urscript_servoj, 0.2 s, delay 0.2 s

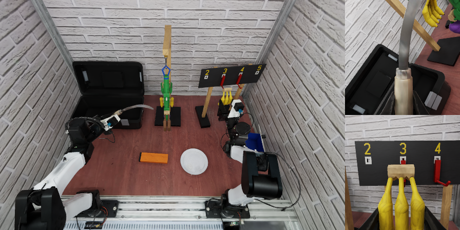R joints -6 86 32 71 -14 5, 427 -313 297, 95 13 29, 14 -99 -1, 57. L joints 4 64 33 22 34 54, 366 236 255, 86 -50 -12, -42 -53 -74, 22. Camera -140 -39 904, 62 -1 -79, 0 -100 1
servoj([-0.1046, 1.5025, 0.5660, 1.2475, -0.2429, 0.0846]) # right
rq_move(102) # right
servoj([0.0689, 1.1176, 0.5834, 0.3898, 0.5881, 0.9355]) # left
rq_move(194) # left

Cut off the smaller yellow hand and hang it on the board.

servoj([-0.0990, 1.5024, 0.5744, 1.2358, -0.2406, 0.0999]) # right
rq_move(130) # right
rq_move(255) # left
